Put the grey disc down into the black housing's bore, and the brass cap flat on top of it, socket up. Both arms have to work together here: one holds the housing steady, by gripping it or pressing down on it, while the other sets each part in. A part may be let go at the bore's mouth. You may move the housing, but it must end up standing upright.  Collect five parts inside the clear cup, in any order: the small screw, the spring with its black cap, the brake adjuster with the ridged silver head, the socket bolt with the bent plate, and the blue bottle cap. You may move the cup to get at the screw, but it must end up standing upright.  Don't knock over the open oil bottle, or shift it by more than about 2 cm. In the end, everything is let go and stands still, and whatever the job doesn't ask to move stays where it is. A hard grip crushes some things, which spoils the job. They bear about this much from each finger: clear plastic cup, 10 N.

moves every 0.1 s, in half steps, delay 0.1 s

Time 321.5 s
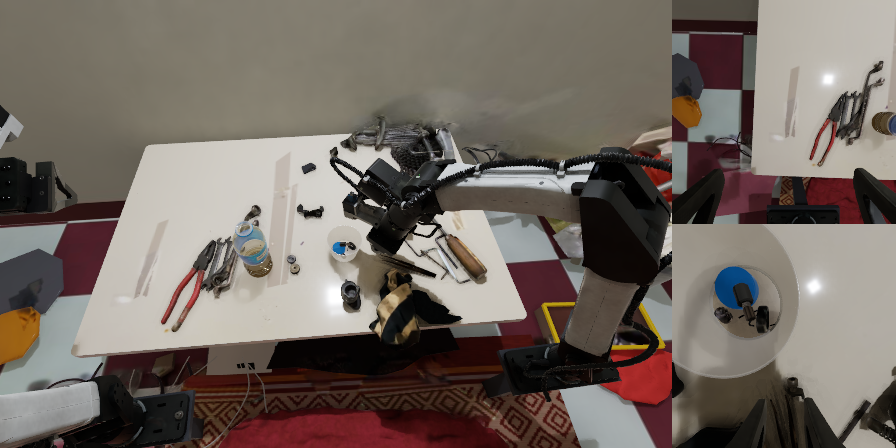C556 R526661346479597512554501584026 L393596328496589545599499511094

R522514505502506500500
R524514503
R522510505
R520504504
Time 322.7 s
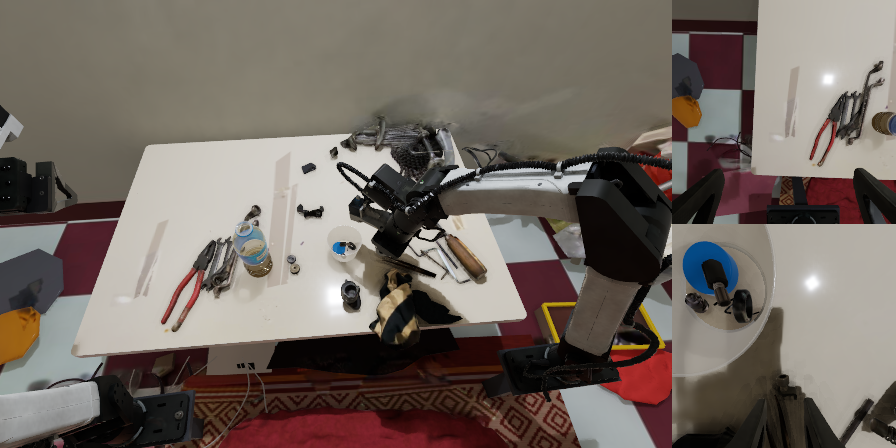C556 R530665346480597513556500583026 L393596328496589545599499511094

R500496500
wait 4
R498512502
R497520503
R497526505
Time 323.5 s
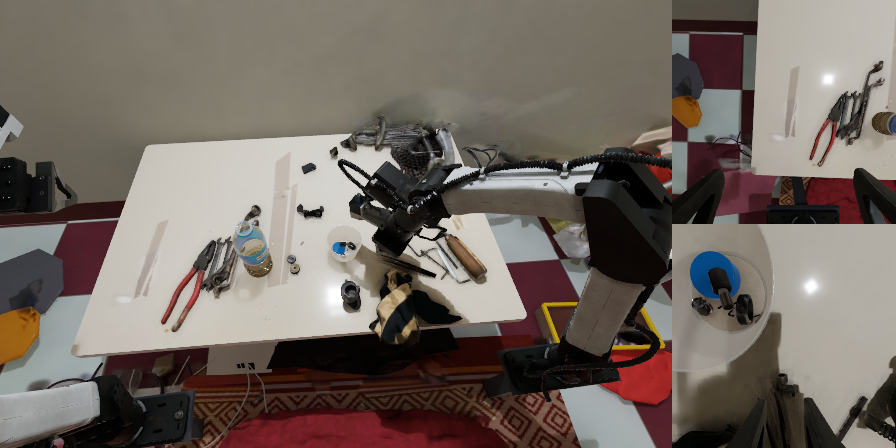C556 R529663347479597514556500583026 L393596328496589545599499511094

R499530504
R499534504
R500536502497500495500
R500538500495500495500
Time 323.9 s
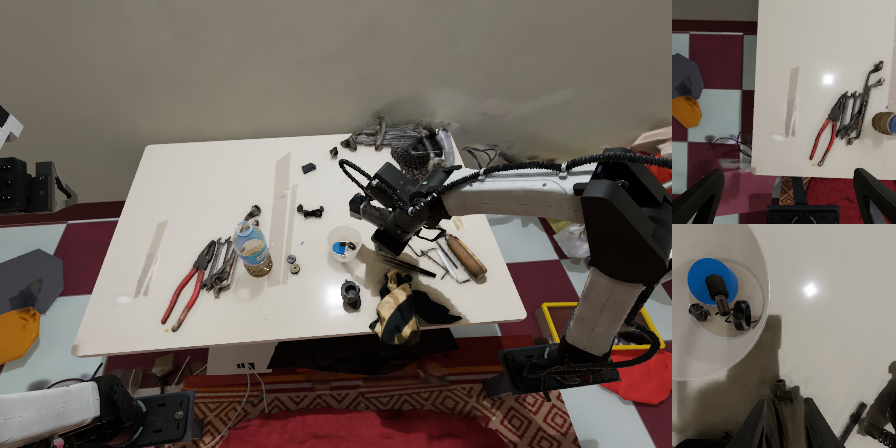C556 R529664347477596516556500583026 L393596328496589545599499511094

R502542498495500493500
R502540498495500493500
R505536497495500493500
R505534497495500495500
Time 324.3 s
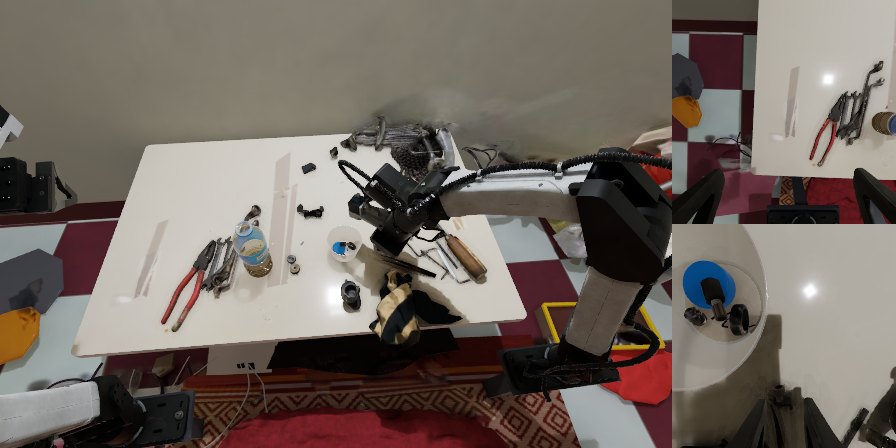C556 R528665348477596516556499583026 L393596328496589545599499511094

R505532497495500495500
R505532495493498492495
R503530497495498493495
R503526497495498495490
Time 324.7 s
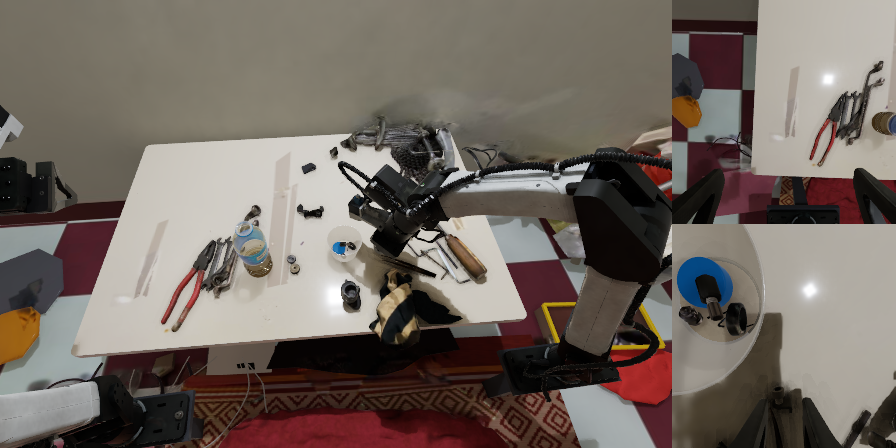C556 R529667348478596516556500583023 L393596328496589545599499511094

R500512498497498497490
R498502502500498500491
R498498502500500500493
R498498502500500500495
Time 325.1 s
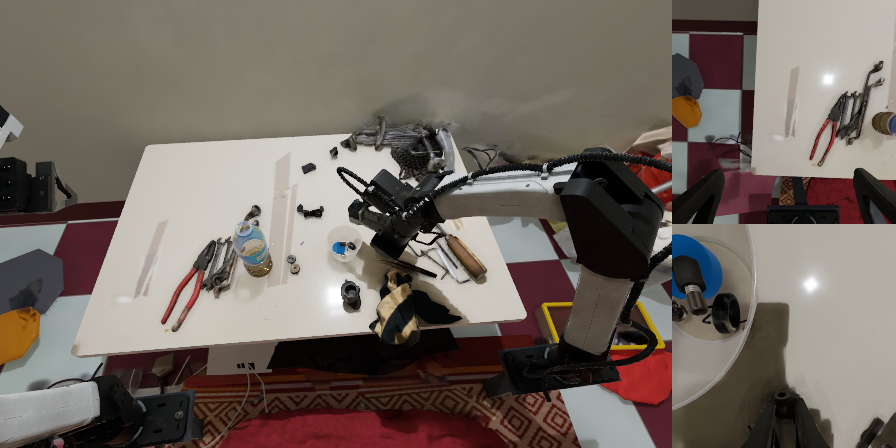C556 R529669347480597514556500583014 L393596328496589545599499511094

R498498502500500500495
R498496502500500500505
R498494502
R498494502
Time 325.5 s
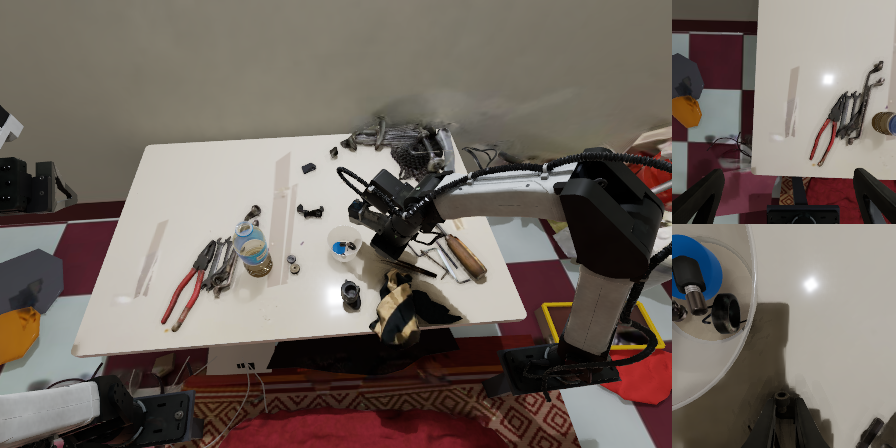C556 R529669347480597514556500583014 L393596328496589545599499511094

R498496500
R498494500
R498496500
R500496500
R503498497
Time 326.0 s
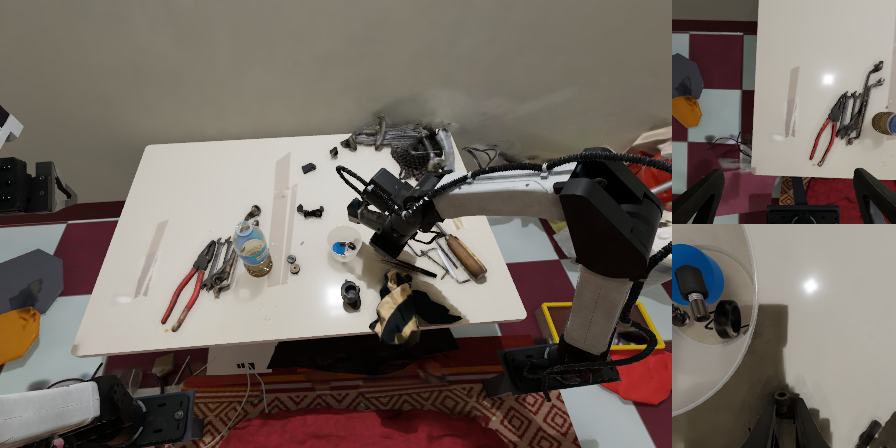C556 R529669348479597514556500583014 L393596328496589545599499511094

R503500497
R503500497
hold
hold
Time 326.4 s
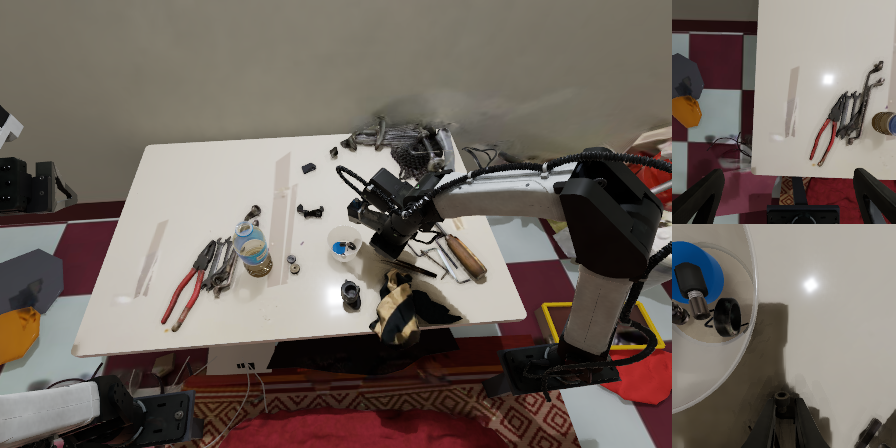C556 R529669348480597514556500583014 L393596328496589545599499511094

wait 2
R506460491497504497500
R514422483495508493500
R491384486499514496500
R473358492504520501500
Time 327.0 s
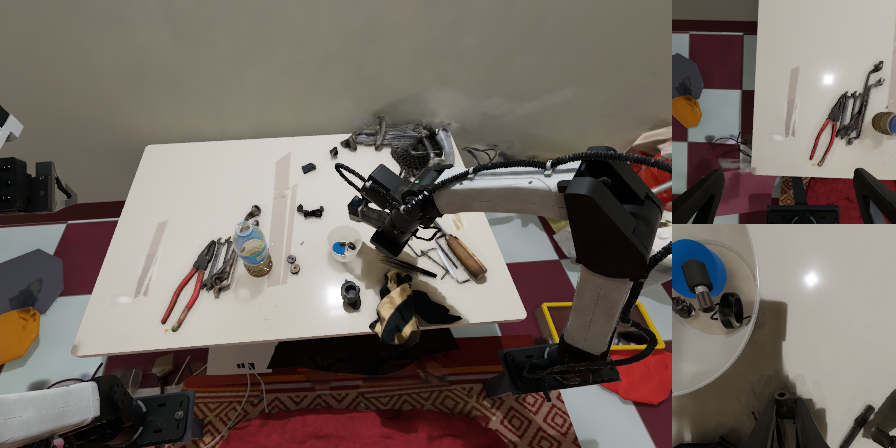C556 R530665347483598512558500582014 L393596328496589545599499511094

R435364496509518508500
R415384494510518510500
R419446497507516508500
R428512501502514502500
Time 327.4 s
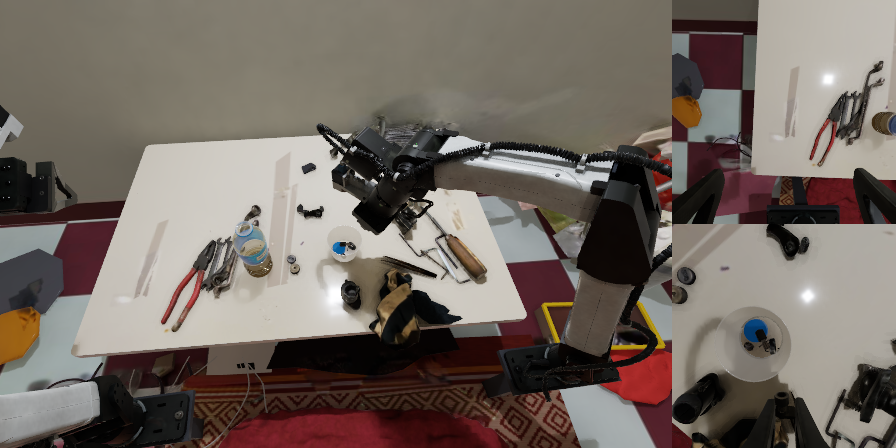C556 R516642350476595520563500578014 L393596328496589545599499511094

R440558505498514498500
R460552506498512498500
R470542506502508502500
R474532505505506505500
